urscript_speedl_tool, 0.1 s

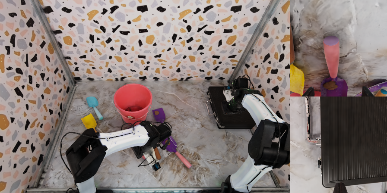R 458 741 531, 16 93 33, 98 -18 1, 0. L -18 795 332, -18 96 20, -82 -4 -57, 54. Camera 876, 0 76 65, 100 0 0

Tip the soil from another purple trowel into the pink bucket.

speedl(in_tool([0.000, 0.000, 0.000, 0.00, 0.00, 0.00]), a=5) # right
rq_move(255) # right
speedl(in_tool([-0.002, 0.002, 0.007, -0.04, 0.00, 0.01]), a=5) # left
rq_move(106) # left
